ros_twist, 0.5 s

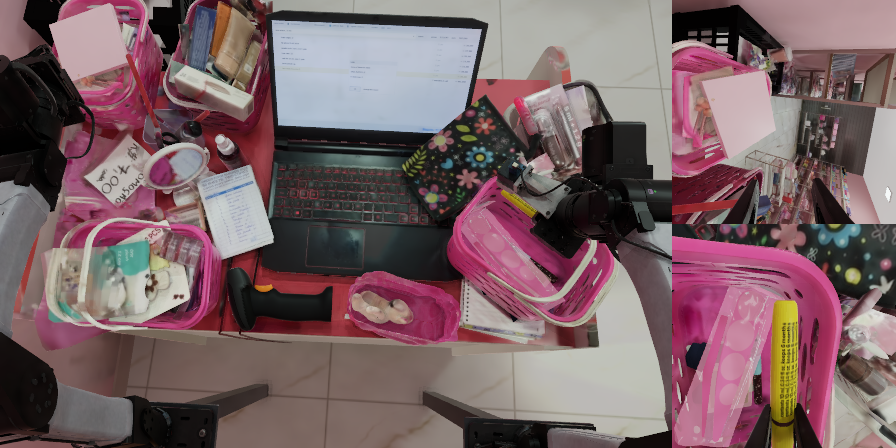R 347 -305 156, 24 3 -97, 79 -59 17, 16. L 531 446 261, 88 29 -37, 36 10 93, 40. Camera 125 -13 860, 28 4 -96, 4 -100 -3

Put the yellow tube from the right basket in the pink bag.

right_twist: {linear: {x: -0.062, y: 0.114, z: 0.055}, angular: {x: 0.10, y: 0.12, z: 0.28}}
right_gripper: {position: 0.011}
left_twist: {linear: {x: 0.000, y: 0.000, z: 0.000}, angular: {x: 0.00, y: 0.00, z: 0.00}}
left_gripper: {position: 0.040}
